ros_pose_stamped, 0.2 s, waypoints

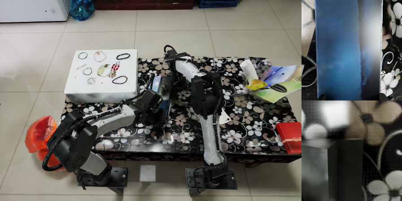R 447 -96 31, 9 -3 -100, -16 -99 1, 94. L 243 -23 72, 25 -49 -83, -13 -87 48, 52. Camera -146 3 852, 54 3 -84, 2 -100 -2
right_pose: {position: {x: 0.4469, y: -0.0957, z: 0.0313}, orientation: {x: 0.995, y: -0.082, z: 0.047, w: 0.009}}
right_gripper: {position: 0.0940}
left_pose: {position: {x: 0.2428, y: -0.0226, z: 0.0717}, orientation: {x: 0.957, y: -0.030, z: 0.139, w: 0.253}}
left_gripper: {position: 0.0516}

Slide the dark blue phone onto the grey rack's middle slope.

right_pose: {position: {x: 0.4477, y: -0.0950, z: 0.0208}, orientation: {x: 0.995, y: -0.083, z: 0.050, w: 0.008}}
left_pose: {position: {x: 0.2471, y: -0.0374, z: 0.0869}, orientation: {x: 0.945, y: -0.053, z: 0.157, w: 0.282}}
left_gripper: {position: 0.0105}
